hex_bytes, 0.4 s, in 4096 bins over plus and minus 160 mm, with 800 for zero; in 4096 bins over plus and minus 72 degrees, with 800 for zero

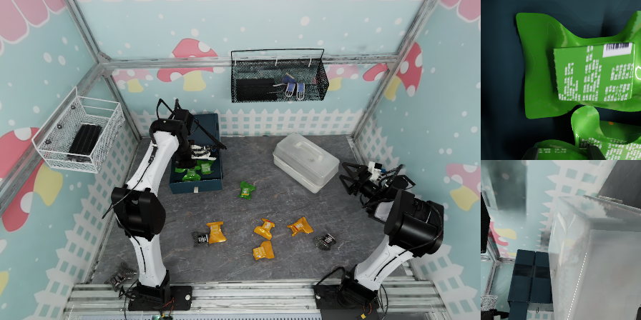R 414 740 534, -58 9 81, 21 98 4, 90. L -187 689 537, 5 97 24, 8 24 -97, 30. Camera 883, 0 78 63, 100 0 0

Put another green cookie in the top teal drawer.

8008008008008008000658047F98047FB8037FDFFF
